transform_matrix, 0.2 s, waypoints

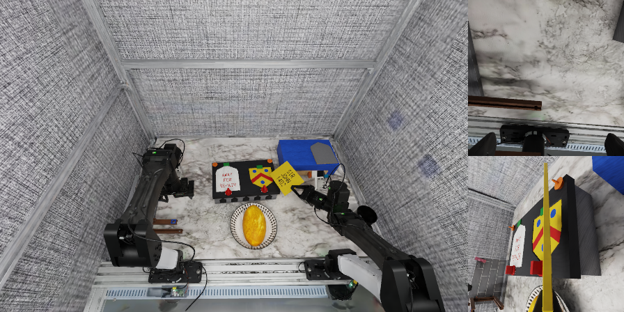R 285 -187 155, 69 63 -36, 7 -55 -83, 4. L 225 291 194, -3 -2 -100, 11 -99 1, 92. Camera -133 81 889, 63 -1 -77, -1 -100 0
right matrix: 0.722 0.074 0.687 0.285 -0.545 -0.551 0.632 -0.187 0.426 -0.831 -0.358 0.155; gripper: 0.004
left matrix: 0.993 0.111 -0.028 0.225 0.110 -0.994 -0.018 0.291 -0.030 0.015 -0.999 0.194; gripper: 0.092

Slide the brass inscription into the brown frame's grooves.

right matrix: 0.648 0.447 0.617 0.260 -0.252 -0.639 0.727 -0.134 0.719 -0.626 -0.302 0.202; gripper: 0.000
left matrix: 0.993 0.111 -0.029 0.225 0.111 -0.994 -0.018 0.292 -0.030 0.014 -0.999 0.194; gripper: 0.093
